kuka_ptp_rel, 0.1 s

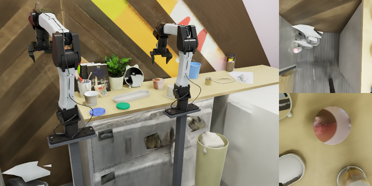R joints -5 85 84 -70 4 13, 321 -351 211, 33 -11 -94, -31 -95 0, 92. L joints 14 77 99 -83 6 11, 278 361 310, 49 2 -87, 2 -100 -1, 92. Camera -939 439 555, 83 -42 -36, -45 -89 0

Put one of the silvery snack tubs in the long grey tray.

R: PTP_REL {A1 0.50, A2 3.29, A3 -0.50, A4 1.84, A5 0.94, A6 4.96}
